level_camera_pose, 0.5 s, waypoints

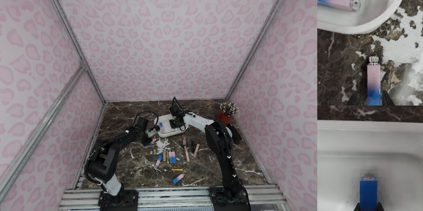R 120 868 550, -10 94 33, 96 0 28, 19. L -69 840 417, 32 91 25, 49 7 -87, 29. Camera 893, 0 75 66, 100 1 0
R530717388490594533596500528019 L483710354532591525549507413029

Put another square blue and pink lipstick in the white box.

R530716387490594533596500528034 L483711354532591524551505414028
